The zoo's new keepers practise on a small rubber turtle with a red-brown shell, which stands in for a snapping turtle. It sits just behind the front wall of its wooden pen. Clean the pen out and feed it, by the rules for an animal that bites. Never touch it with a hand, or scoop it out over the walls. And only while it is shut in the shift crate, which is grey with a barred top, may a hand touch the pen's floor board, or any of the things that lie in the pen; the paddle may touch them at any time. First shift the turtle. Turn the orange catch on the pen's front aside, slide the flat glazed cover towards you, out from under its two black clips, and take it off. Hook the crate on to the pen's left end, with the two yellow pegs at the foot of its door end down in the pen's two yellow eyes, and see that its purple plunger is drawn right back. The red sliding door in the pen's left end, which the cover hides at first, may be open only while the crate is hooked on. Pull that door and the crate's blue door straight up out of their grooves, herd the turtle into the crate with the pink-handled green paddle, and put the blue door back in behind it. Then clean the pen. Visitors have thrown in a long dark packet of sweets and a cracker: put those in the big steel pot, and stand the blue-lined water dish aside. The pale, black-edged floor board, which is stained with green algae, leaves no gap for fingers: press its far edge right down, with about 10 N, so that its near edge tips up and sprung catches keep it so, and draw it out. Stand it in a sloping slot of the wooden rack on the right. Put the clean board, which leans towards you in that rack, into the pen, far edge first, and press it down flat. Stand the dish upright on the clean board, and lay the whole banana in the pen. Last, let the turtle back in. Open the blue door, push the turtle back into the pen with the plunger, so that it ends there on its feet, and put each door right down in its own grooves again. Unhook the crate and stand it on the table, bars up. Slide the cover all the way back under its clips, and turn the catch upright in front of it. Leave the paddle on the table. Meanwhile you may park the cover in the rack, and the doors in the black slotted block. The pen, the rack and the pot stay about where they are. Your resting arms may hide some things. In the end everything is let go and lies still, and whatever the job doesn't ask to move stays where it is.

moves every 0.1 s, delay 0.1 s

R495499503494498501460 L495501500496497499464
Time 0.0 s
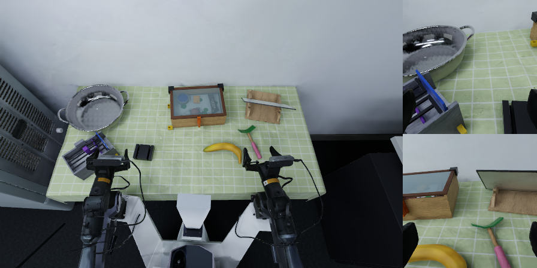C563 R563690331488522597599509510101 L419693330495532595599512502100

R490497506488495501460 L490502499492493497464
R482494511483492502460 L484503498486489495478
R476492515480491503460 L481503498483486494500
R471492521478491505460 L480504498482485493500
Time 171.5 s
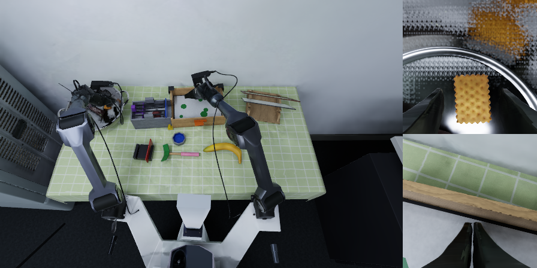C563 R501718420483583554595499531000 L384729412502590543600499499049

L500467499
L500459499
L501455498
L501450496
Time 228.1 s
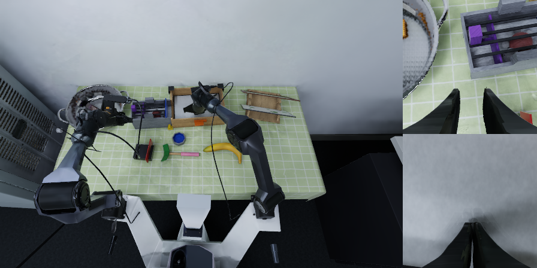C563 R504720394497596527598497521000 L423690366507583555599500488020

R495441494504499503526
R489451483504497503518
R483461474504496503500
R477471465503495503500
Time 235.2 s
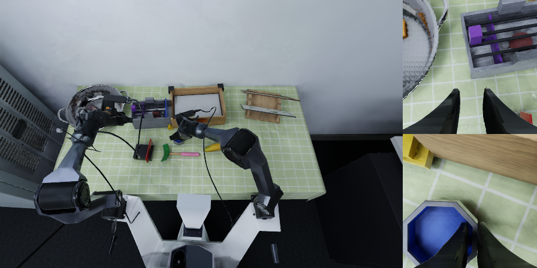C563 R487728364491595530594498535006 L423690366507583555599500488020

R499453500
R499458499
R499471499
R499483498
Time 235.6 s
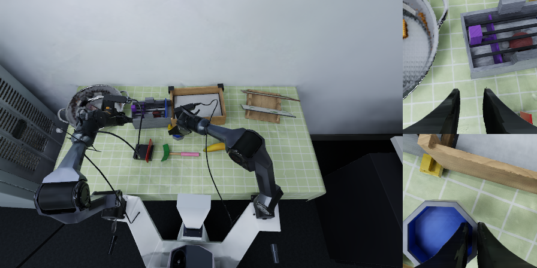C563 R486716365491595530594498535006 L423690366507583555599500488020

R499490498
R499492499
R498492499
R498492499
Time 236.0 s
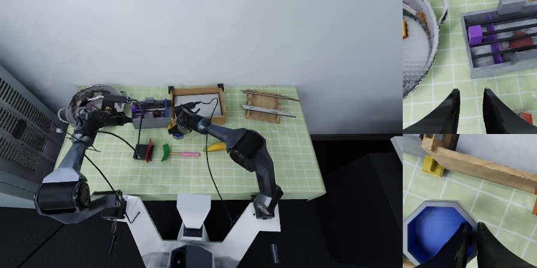C563 R487715364491595530594498535006 L423690366507583555599500488020

R498493499
R499495500
R500497500
hold
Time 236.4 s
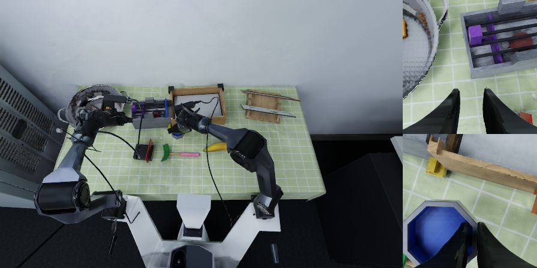C563 R486714364490595530594499535006 L423690366507583555599500488020

hold
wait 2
R501487507
R502473514
R509470523
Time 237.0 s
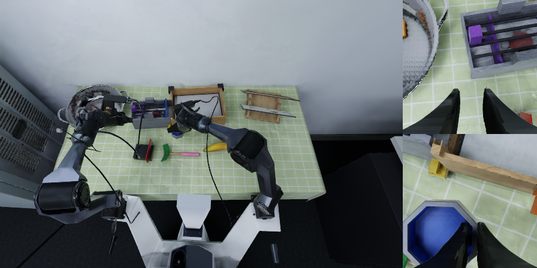C563 R485710365489595530593499535006 L423690366507583555599500488020

R519475530
R521486526
R525496526
R527502527
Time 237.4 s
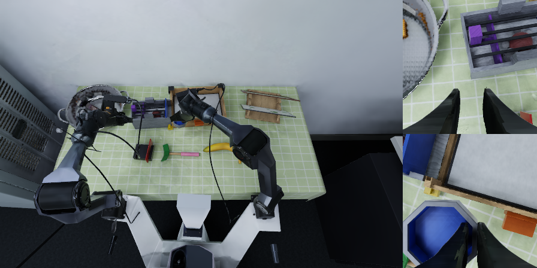C563 R491702374489595530594500535006 L423690366507583555599500488020

R531505531
R524506524
R524506524500500498495
R525506526
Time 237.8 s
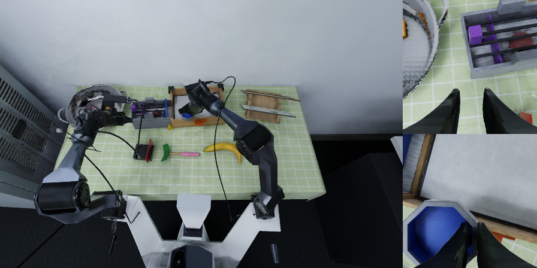C563 R499702382489595530594500535006 L423690366507583555599500488020

R530505531
R525506526
R526506525
R527506527
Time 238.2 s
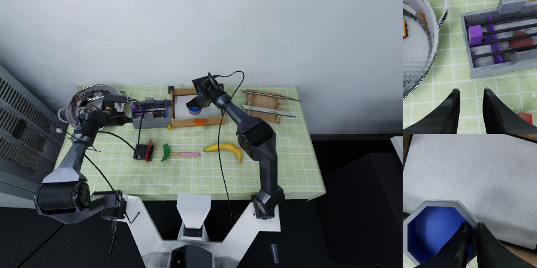C563 R507702391490595531593499536006 L423690366507583555599500488020

R523506523
R520512518
R516518514
R510528508
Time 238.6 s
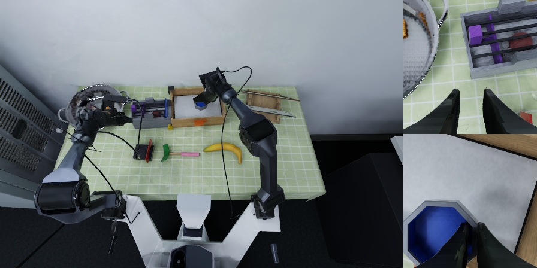C563 R514704397490595530593499536006 L423690366507583555599500488020

R506534505
R503532502
R501530501
R501525501
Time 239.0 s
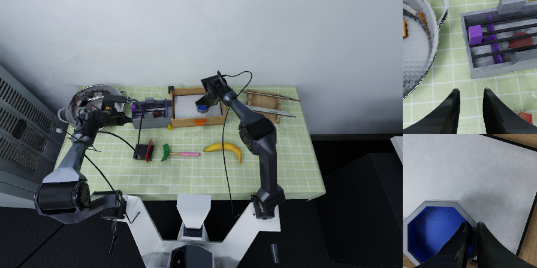C563 R515712397490595529593499536006 L423690366507583555599500488020

R501522501
R501520501
R501518501
R500515501
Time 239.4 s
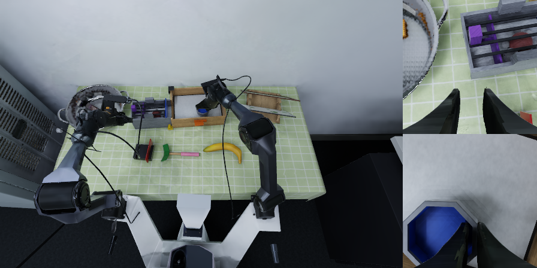C563 R515717396490595529593499536006 L423690366507583555599500488020

R500515501
R500515500
R500516500
R500514500
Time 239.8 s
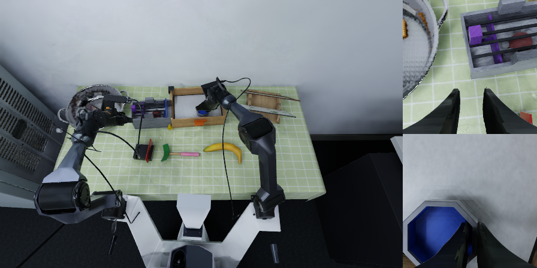C563 R516719396489595529593499537006 L423690366507583555599500488020

R500511501
R500509501
R500507501
R500507501
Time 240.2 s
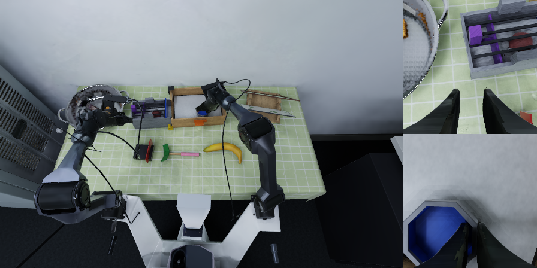C563 R516720396489595529593499537006 L423690366507583555599500488020

R500507501
R500506500
R501504500
R501502500
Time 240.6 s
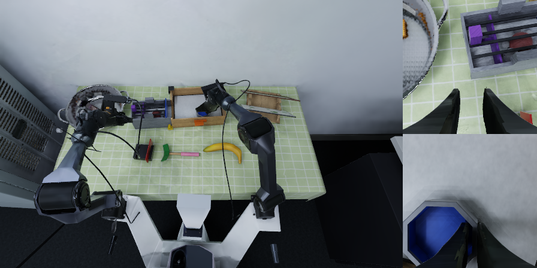C563 R515721396489595530593499536006 L423690366507583555599500488020

hold
hold
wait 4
R500501499500500499521
R500501500500500499521
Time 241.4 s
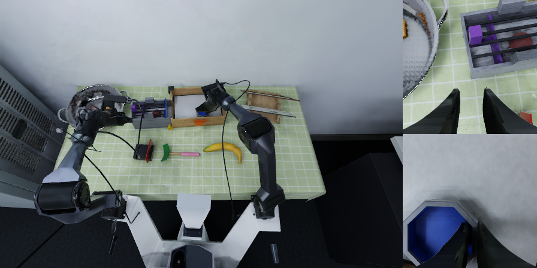C563 R516722396489595530594499535011 L423690366507583555599500488020

R501499500500500500515
hold
R499482499
R499466498
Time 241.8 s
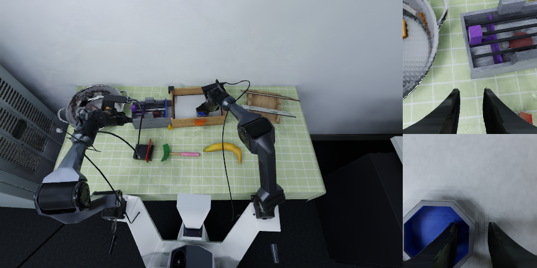C563 R516722397490595530594499535026 L423690366507583555599500488020

R499457497
R498451498
R501457493501496500538
R504465487501492499538
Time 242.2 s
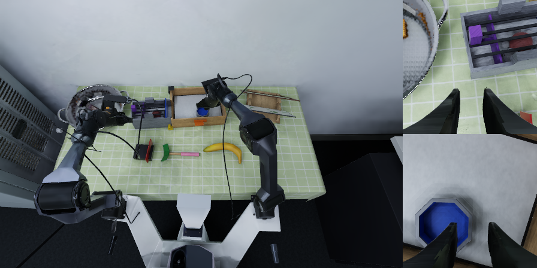C563 R517710396491595530594498535040 L423690366507583555599500488020

R508479477502486498524
R512492470503482498505
R516501465504478497500
R517503466505477497500
